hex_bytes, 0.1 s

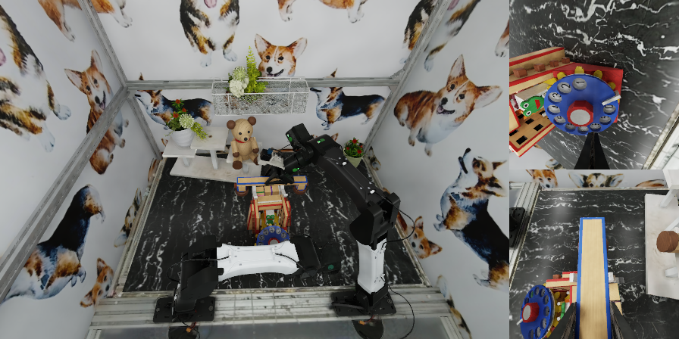R 44 616 488, -74 67 -3, -4 1 100, 31. L 111 745 269, -5 86 50, 8 50 -86, 0. Camera 884, 0 76 65, 100 0 0

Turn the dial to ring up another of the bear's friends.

7E9800818800800800FFF7FC7F77F980280E80BFF4
